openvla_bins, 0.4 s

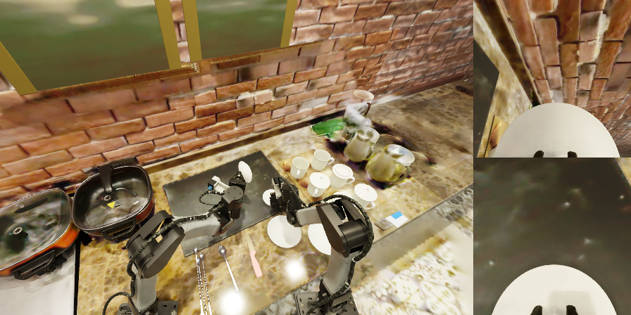R 180 180 1008, -26 -19 95, 95 -23 22, 16. L 10 75 865, 14 -67 73, 11 -73 -68, 16. Camera 900, 1 -69 -72

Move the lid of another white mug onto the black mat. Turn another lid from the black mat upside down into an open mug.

128 128 129 127 128 128 0 128 128 129 128 127 128 0
